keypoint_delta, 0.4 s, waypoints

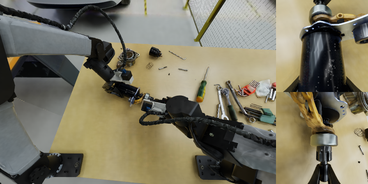R 82 413 136, -38 67 64, 31 -56 77, 15. L -68 425 197, 59 71 -38, -41 -14 -90, 63. Camera 450, -1 91 41, 100 1 0

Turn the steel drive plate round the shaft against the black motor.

R515492525481512455469538438 L499502498517502522499496505
